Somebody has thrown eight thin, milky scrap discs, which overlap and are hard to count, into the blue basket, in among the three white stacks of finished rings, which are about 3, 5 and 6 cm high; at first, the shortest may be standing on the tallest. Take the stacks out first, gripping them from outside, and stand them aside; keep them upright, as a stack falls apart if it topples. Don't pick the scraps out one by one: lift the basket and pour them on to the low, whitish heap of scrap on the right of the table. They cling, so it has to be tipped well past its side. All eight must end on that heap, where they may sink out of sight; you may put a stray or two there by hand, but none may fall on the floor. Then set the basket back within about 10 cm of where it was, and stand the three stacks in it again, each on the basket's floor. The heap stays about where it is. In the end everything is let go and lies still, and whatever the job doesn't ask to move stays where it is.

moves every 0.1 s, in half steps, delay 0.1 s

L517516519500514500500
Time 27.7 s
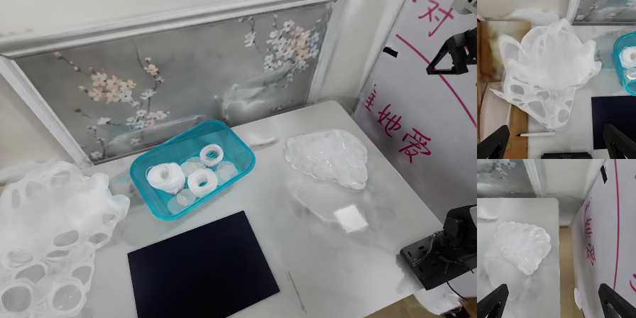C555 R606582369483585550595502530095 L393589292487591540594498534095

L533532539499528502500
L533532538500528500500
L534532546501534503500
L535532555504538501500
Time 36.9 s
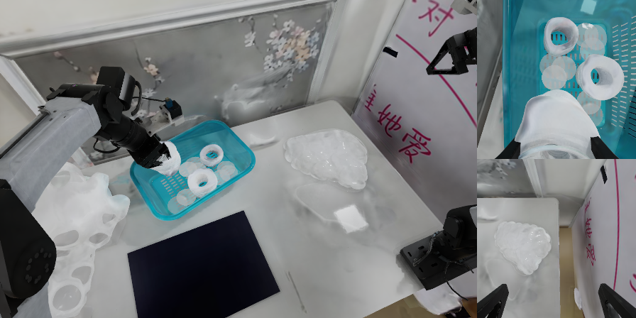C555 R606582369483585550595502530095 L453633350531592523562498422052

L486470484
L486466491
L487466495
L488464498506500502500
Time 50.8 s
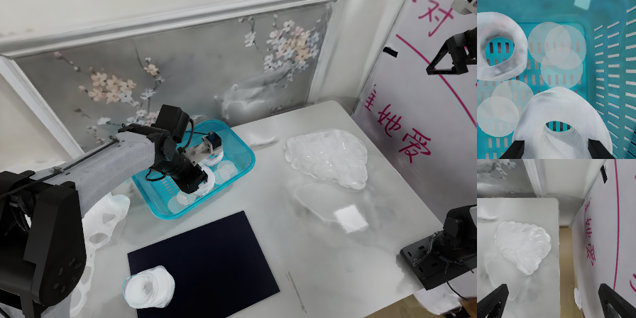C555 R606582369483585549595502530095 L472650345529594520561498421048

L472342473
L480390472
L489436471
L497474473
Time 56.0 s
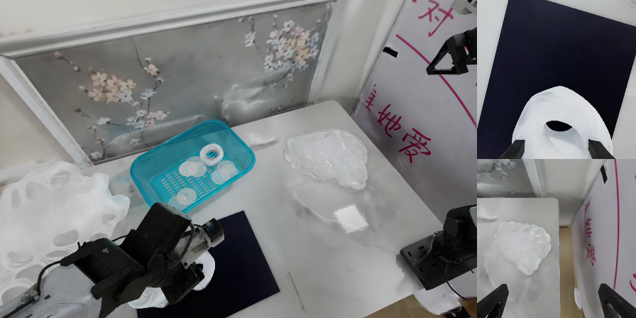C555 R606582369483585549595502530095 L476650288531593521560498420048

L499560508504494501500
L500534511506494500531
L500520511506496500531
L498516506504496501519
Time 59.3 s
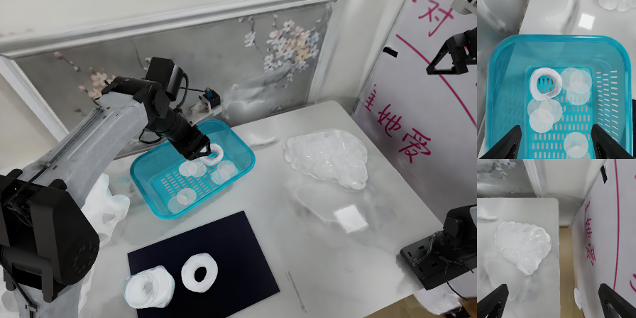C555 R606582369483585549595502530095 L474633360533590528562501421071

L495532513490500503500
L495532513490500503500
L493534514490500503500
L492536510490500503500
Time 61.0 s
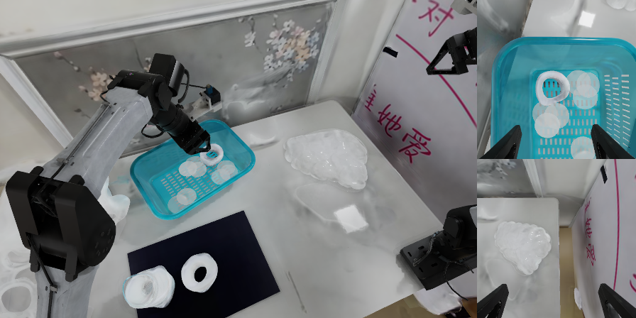C555 R606582369483585549595502530095 L474636363533591525561500421071

L496508499
L498506499
L498506499
L498506499
L498506499
L498506499
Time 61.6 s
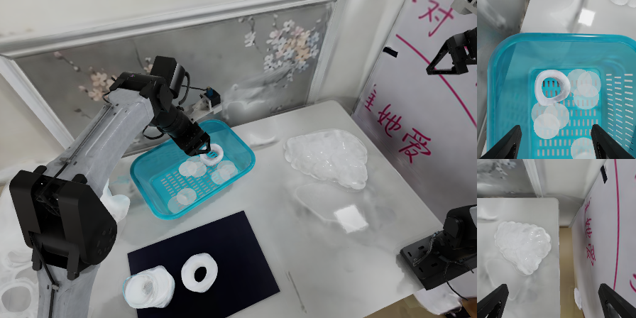C555 R606582369483585549595502530095 L474637363533591524561499421071

L498504499
hold
L497496503
L497496503
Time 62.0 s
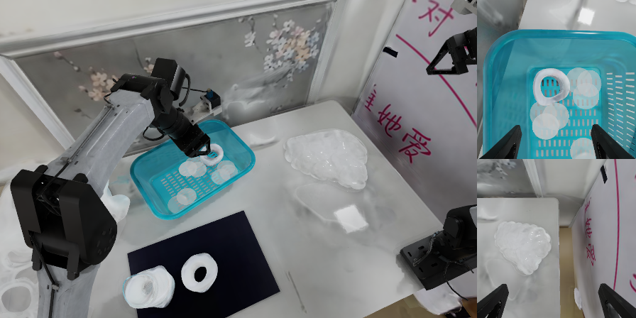C555 R606582369483585549595502530095 L474638363532592524561499421071

L497496501
L497496501
L506524513
L515548523502502501500
L515554523
L521572525
L528572529
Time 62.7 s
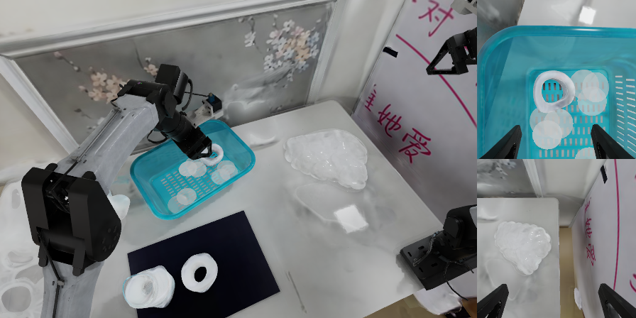C555 R606582369483585549595502530095 L474646365532592522561498421071

L528550529
L530546530507502498500
L536542530507502498500
L536534530507502498495
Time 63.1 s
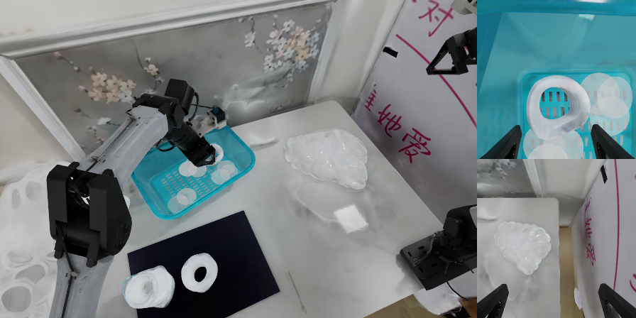C555 R606582369483585549595502530095 L476656368532592521561497421071

L534532525507500498495
L523518513504500499492
L516504508504500499492
L512498507504500501492
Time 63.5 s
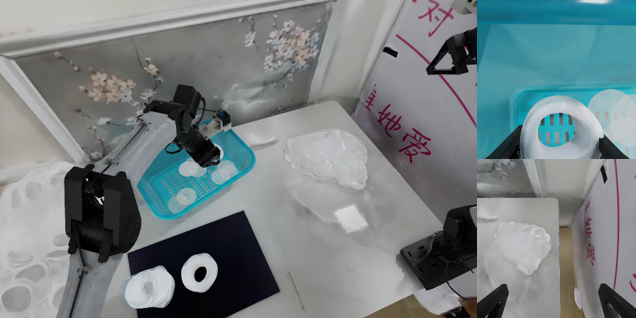C555 R606582369483585549595502530095 L479660370533592523560498420060

L511500506502500501492
L511500506502498501492
L509500503502498501492
L509502499502500501492
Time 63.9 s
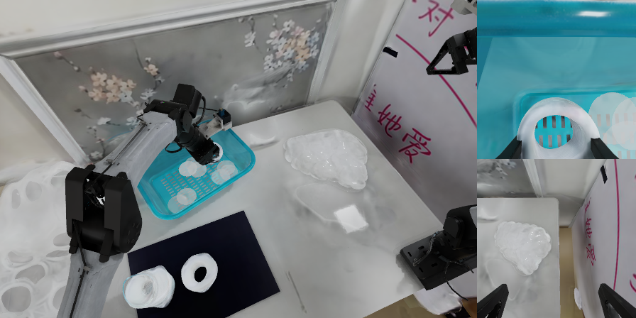C555 R606582369483585549595502530095 L479660371533591523560499420049

L509502499502500501492
L509500499502500501492
L509496499499500502492
L509494499499500502495
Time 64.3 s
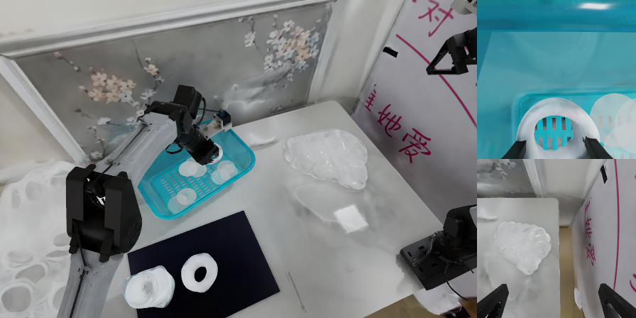C555 R606582369483585549595502530095 L479661371533591523560499420046

L509494499502500501506
L494470487
L480444478
L469408468
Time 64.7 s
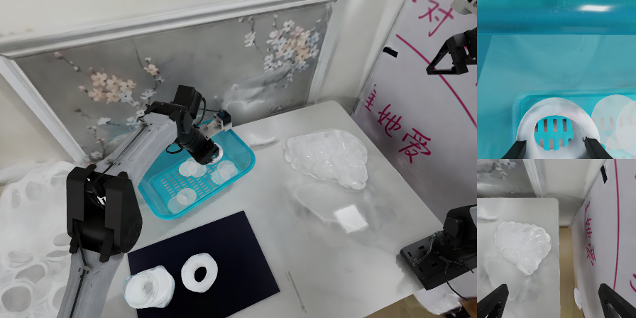C555 R606582369483585549595502530095 L479661371533591523560499420046

L462384465
L456368469
L453366470
L458372464
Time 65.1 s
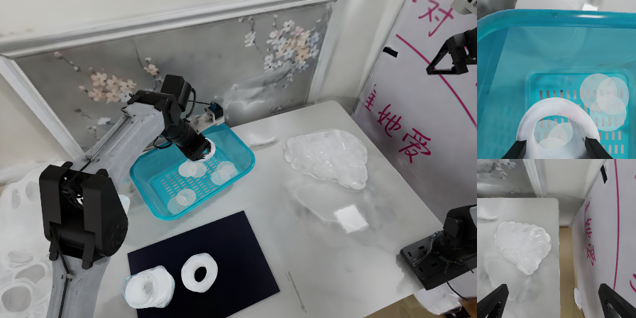C555 R606582369483585549595502530095 L472647367532592524562499421046

L460378458
L475406468
L490428480
L501446485504504499500
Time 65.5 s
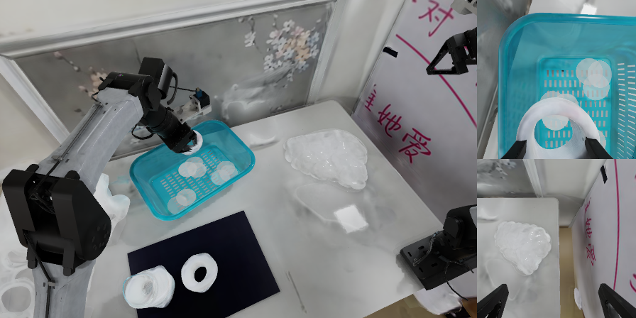C555 R606582369483585549595502530095 L467637363532592523562498421046

L506456489504504499500
L506456494505504498500
L508456496508504496500
L508462496507504498500
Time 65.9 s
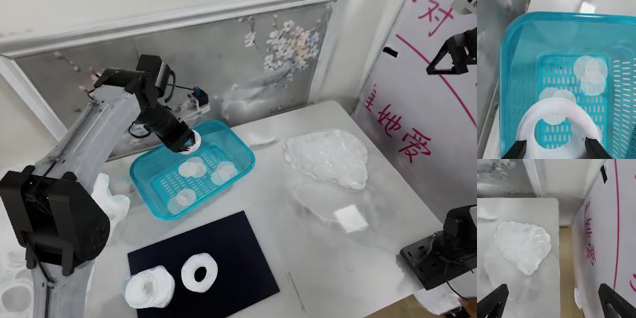C555 R606582369483585549595502530095 L466635363532592522562497421046

L506466496505504498500
L506466496505504498500
L508466496507504498500
L507466498507504498500
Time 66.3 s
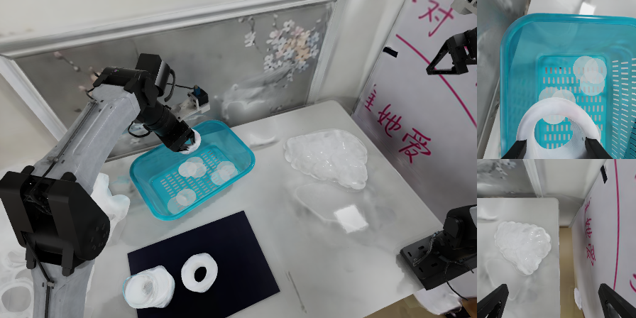C555 R606582369483585549595502530095 L466635362531592521561497421045

L507468498507504498500
L507468498507504498500
L507468498507504498500
L507468498507504498500
L507468498507502498500
L507468498507502498500
L507470498505502498500
L505472498505502498500
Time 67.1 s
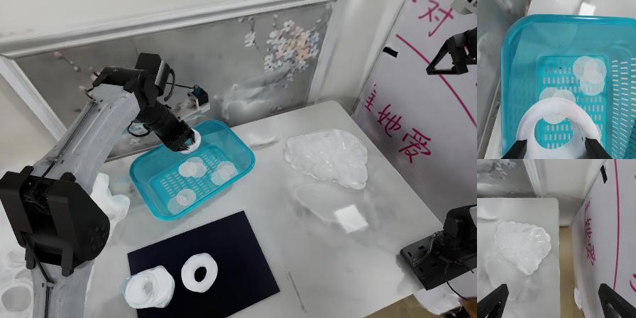C555 R606582369483585549595502530095 L466635362532592522561498421045

L507474498505502498500
L507474498
L507474498
L505474498
L505474498
L505474498
R478510503501498503500 L519474471
R458518504501498504500 L533474444
R442526507502498507500 L539476427505500498500
